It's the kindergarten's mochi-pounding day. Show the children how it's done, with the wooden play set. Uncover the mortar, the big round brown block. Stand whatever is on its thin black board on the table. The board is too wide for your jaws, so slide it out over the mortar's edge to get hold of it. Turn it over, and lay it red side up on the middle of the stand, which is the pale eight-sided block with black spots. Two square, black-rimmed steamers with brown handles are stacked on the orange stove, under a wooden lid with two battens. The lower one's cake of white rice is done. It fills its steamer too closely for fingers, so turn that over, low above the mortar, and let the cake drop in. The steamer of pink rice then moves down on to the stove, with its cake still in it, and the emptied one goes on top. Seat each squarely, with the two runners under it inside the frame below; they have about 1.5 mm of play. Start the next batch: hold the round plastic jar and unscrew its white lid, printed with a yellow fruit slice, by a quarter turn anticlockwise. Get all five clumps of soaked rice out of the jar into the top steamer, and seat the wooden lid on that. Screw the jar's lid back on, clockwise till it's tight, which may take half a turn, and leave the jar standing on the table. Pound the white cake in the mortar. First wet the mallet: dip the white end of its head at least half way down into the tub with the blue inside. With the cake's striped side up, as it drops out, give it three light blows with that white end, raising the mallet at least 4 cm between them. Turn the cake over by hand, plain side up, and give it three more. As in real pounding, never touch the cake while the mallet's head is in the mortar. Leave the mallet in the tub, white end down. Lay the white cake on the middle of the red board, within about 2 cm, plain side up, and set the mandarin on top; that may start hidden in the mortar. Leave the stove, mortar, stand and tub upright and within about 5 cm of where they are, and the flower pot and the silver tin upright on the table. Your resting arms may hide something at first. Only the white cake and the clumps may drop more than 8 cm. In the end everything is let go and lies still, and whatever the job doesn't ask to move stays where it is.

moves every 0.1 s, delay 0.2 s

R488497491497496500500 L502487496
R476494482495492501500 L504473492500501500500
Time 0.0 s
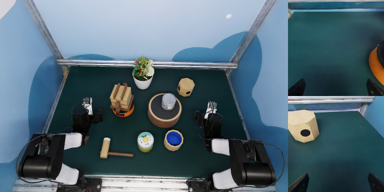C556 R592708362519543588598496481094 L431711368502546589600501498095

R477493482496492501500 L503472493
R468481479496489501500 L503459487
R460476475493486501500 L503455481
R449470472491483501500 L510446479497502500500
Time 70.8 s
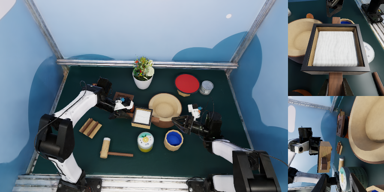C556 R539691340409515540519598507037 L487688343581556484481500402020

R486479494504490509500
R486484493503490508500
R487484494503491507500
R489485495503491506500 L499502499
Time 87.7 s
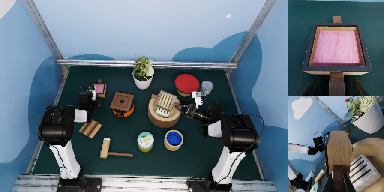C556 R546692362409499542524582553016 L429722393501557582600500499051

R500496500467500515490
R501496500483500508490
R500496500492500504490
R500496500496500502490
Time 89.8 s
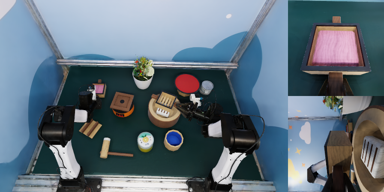C556 R546691362409499543499600500016 L429722393501557582600500499020

L499470498
L499462500
L499464504
L499467508505500500490
L499469510507500500490
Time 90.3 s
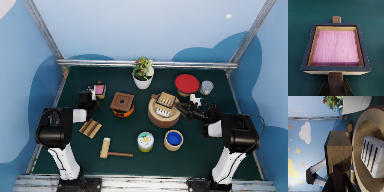C556 R546691362409499543499600500016 L429721391501562579600500499020

L499469511508500500490
L499469511508500500490
L499469511508500500490
L499470511509500500490
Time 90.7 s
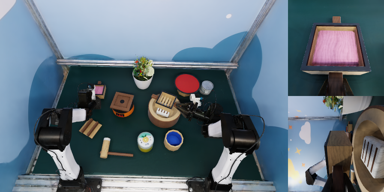C556 R546691362409499543499600500016 L429720390501563577600500499020

L500474511508500500490
L500484508506500500490
L500493505504500500490
L500498502
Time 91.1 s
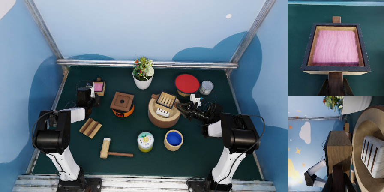C556 R546691362409499543499600500016 L429714392501559580600500499020

hold
hold
L500502500
L500504499
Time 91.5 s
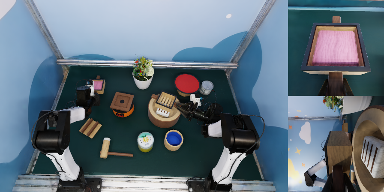C556 R546691362409499543499600500016 L429712393501557582600500499020

L500505498
L500505498
L500505497
L500506497
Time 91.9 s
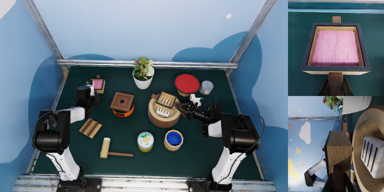C556 R546691362409499543499600500016 L429711394501556583600500499020

L500506497
L499505497
L499505498
L500504498
L500503499
L500503499
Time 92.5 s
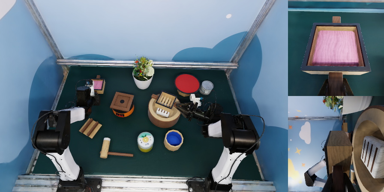C556 R546691362409499543499600500016 L429712393501556583600500499020

L500502499
L500503499
L506493495499501500490
L512483491499502500490
L521465484500503500490
L529448479501504500490
L532438476502505500490
L531440475501504499490
L528461470497503500490
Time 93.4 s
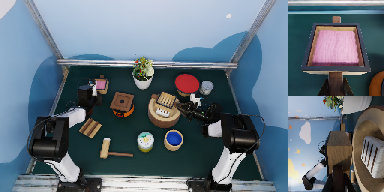C556 R546691362409499543499600500016 L436703389506556583600499493020

L527478468494502501490
L518488475494500501490
L519493476496500501490
L521495475498501501490
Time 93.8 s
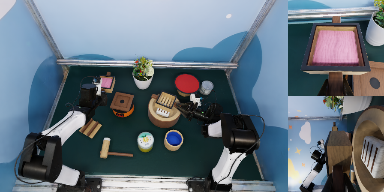C556 R546691362409499543499600500016 L448691380513556582599499486020

L516496479
L521500478501501500490
L523504479502501499490
L520505482
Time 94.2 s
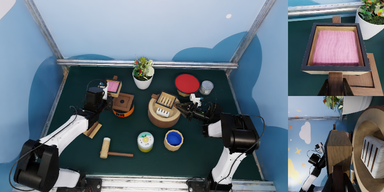C556 R546691362409499543499600500016 L457690373517557580598499480020

L518504487504500499490
L512501494506498499490
L509501496506498499490
L506500498505497499490
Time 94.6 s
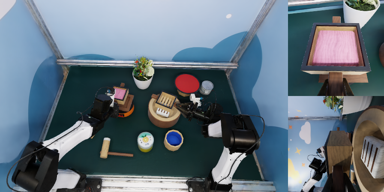C556 R546691362409499543499600500016 L465696366521559578597498475020

L503496501505497499490
L502498502504497499490
L499501503504497500490
L499504502503497500490
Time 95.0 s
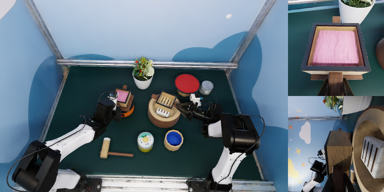C556 R546691362409499543499600500016 L468698364522557579597498475020

L500507502502497500490
L500506502502497500490
L499506503502497500490
L498505504502497500490
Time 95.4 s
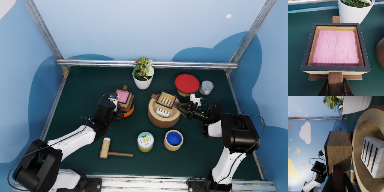C556 R546691362409499543499600500016 L468700364522556580597498475020

L498503505502497500490
L498501504502497500490
L497499504502498500490
L497499503502498501490
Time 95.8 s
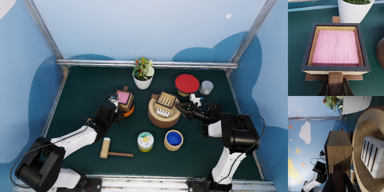C556 R546691362409499543499600500016 L469702364522556580597498475020

L497499503
L497500502
L497501502
L497501501
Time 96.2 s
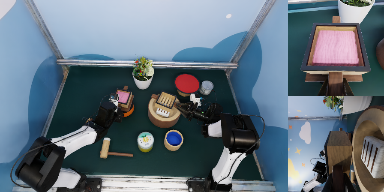C556 R546691362409499543499600500016 L469701364522555581597497475020

hold
hold
hold
hold
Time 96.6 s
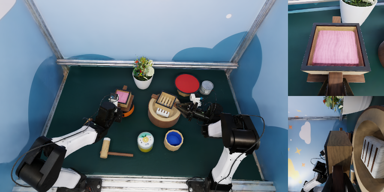C556 R546691362409499543499600500016 L468701365520554581597498477020

hold
L501501500
L501502500
L501503500499500500490
L501504499
L501502499
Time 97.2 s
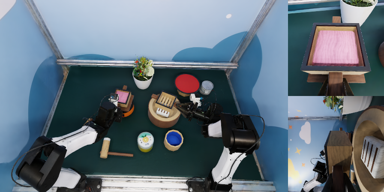C556 R546691362409499543499600500016 L468702365520554582597498477020

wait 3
L501502500
L501503500
L501504500498500501490
L500505499
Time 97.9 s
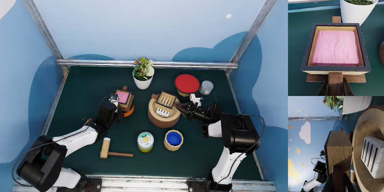C556 R546691362409499543499600500016 L468702365520555581597499477020

L500505499
L500504499
L500503499
L500502500
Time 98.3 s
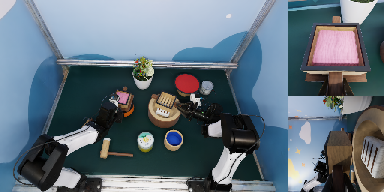C556 R546691362409499543499600500016 L468704365520556581597499477020

hold
hold
hold
hold
hold
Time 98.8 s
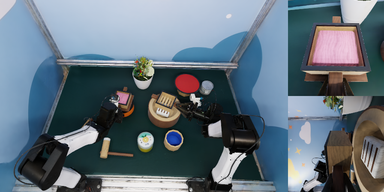C556 R546691362409499543499600500016 L468704364520556580597499477020

L500500500499500500533
L500500500499500500533
L500501499499500500526
L499503498
L499503498
L499503498
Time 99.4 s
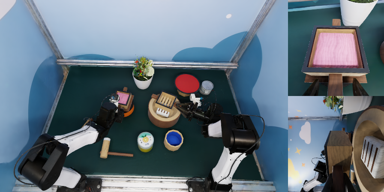C556 R546691362409499543499600500016 L468704365520555581597499477051

L500503498
L500503498
L500503498
R491497492498499500490 L500502499
R482494484496498501490
R473490475496495500490 L499494494
R468491470495493500490 L497487488499500501500
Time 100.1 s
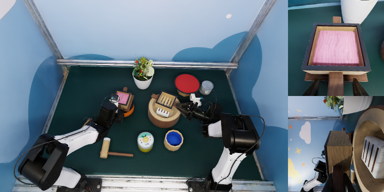C556 R546690362409499542499600501016 L468704364519556580597499477051

R472496474494494500490 L497483485
R473501475494494500490 L495477480500502499500
R471505475494494499490 L492479475500504499500
R472506475494494499490 L491484473499505499500
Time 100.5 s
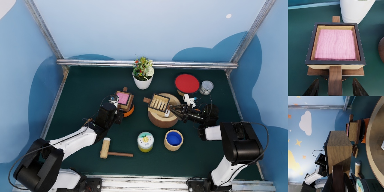C556 R535684353406498533499600503016 L468701361520557580597499477051

R470507474496494499490 L492492467497511500500
R469510474497494499490 L491502463495515502500
R474512479498495499490 L492509466495515503500
R478513482499496499490 L497509467496521503500
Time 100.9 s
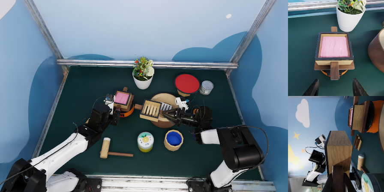C556 R525683345403498524499600501016 L466691355525553581596496472051

R482513487501497500490 L500509467496526503500
R488514492 L503501472498529503500
R494514495 L509493477500532502500
R500512499498502499490 L515495481500534501500
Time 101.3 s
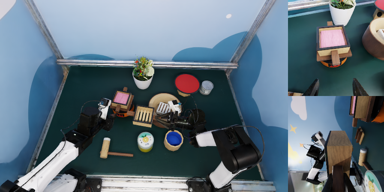C556 R517684339401498517498600502016 L462689348536554576591498459051

R501511500498502499490 L517494484500535501500
R501511500497502499490 L519492486501536500500
R501511500497502499490 L519492485501536500500
R500511500497501499490 L518491484502536499500
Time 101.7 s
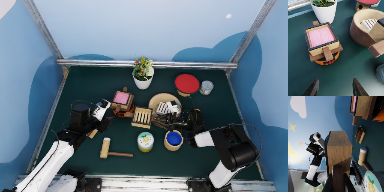C556 R516684338401497516498600503016 L462688344553556563578498437051

R500508500 L517490482502536498500
R499503500 L516490481501535497500
L515491480501535497500
L515491480501534496500
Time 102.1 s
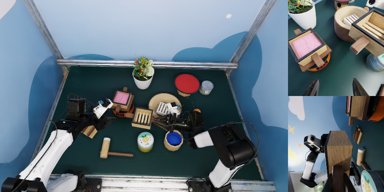C556 R516687339402499518499600500016 L465685343568557546556500417051

L514491480500534496500
L517493482499534496500
L520494484498534496500
L521496488498531495500
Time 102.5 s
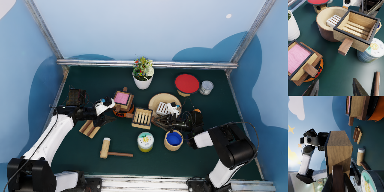C556 R516687339402499518499600500016 L467683342577558525529501404051

L520496489497527495500
L517496490497523495500
L513495489496517494500
L511495489495513494500
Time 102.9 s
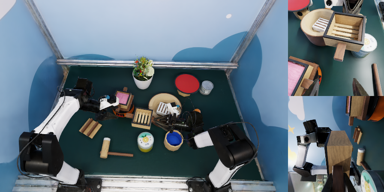C556 R516687338402499518499600500016 L471682345580560504503503400051

L511495489494511494500
L511495492494510494500
L511496494494509494500
L510497494493508494500
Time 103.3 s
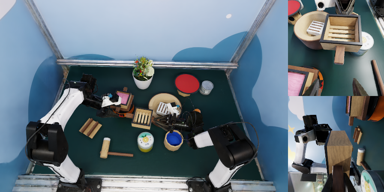C556 R516687338402499518499600500016 L473682346579561495490504401051

L509497492493506494500
L508496490493504494500
L506496488493503494500
L506496489494502494500
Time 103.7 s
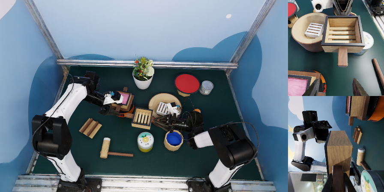C556 R516687338402499518499600500016 L475682348578561490484504401051

L506496490494502494500
L506497490494501494500
L505497491494501495500
L504498493495501496500
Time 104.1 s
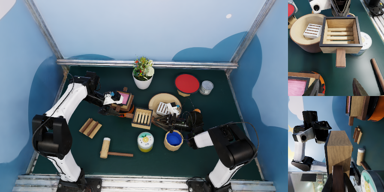C556 R516687338402499518499600500016 L475682347579560488482503402051

L502499495496500497500
L501500498
hold
hold
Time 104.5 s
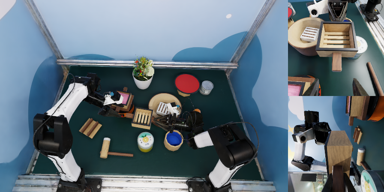C556 R516687338402499518499600500016 L476681345581557484482499402051

hold
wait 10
L506507498
L512512496502500500500
L518515496
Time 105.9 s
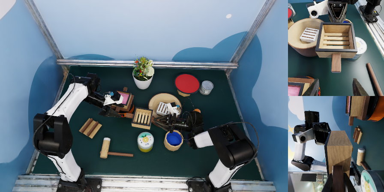C556 R516687338402499518499600500016 L476681345581556484482499402051

L520510499504500500500
L518503503506500499500
L514499505507499499500
L511498505506499499500
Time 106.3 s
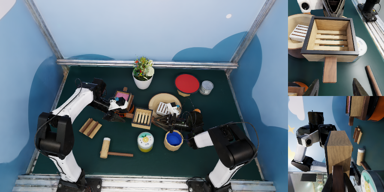C556 R516687338402499518499600500016 L481689342581556481480495402051

L509497504505499499500
L509496504505499499500
L508497503505499500500
L508496502505499500500
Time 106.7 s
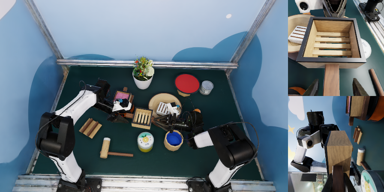C556 R516687339402499518499600500016 L485691342581556481480496402051

L506492504504499500500
L503489506504499500500
L501489506504499500500
L501489506505499500500
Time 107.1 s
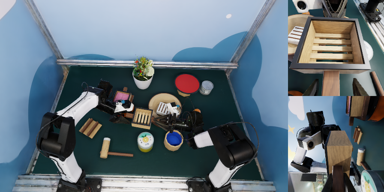C556 R516687339402499518499600500016 L487692341581556481480495402051

L501489506505499500500
L501489506505500500500
L501489506505500500500
L501489506505500500500
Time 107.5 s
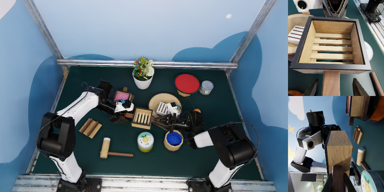C556 R516687339402499518499600500016 L487692341581556481481495402051

L500492504504500500500
L500495502503500500500
L499499501502500501460
L499501501501500501460
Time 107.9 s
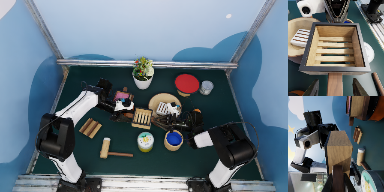C556 R516687339402499518499600500016 L487689343582555483481498402051

L499502501500500501467
L500501501500500501481
L500501501500500501481
L500501501500500501481
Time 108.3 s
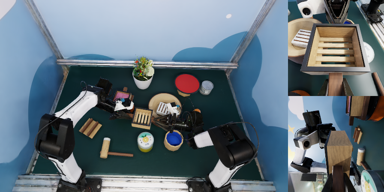C556 R516687338402499517499600500016 L487689343581556484481499402020

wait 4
L500502501
L500502500
L500502500
L500502500
L500502500
L500502500
L500502500
L500502500
hold
L500502500
hold
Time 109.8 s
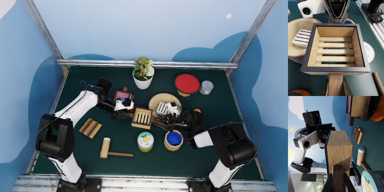C556 R516687339402499518499600500016 L487689343581556484481499402020

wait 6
R501501499500500500522
R500501499500500500522
R500501499500500500518
R500501500 L500496500
R500500500 L500494500500500497490
L501494500500500497490
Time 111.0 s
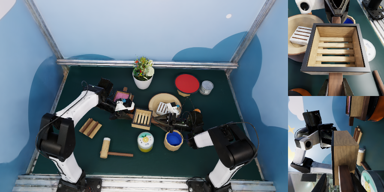C556 R516687339402499518499600500036 L487691343579559483481498402020

L501494499501500497490
L502495499501500497490
R513499497501500500500 L502495499501500497490
R526497495502499500500 L501495498500500497490
R532497493499501499500 L497491502501494497490
R532497492496502498500 L492488506501488497490
R513499489492503495540 L488486509502481497490
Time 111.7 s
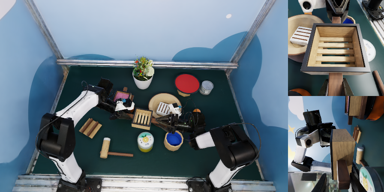C556 R520687338402499519499600500036 L487691343580558484481498402020

R499503489487505492540 L488483514502476497490
R490501493486506489538 L489485517502473498490
R488502498484509487518 L489486521502471499490
R490506502483510484510 L489489523503470501490
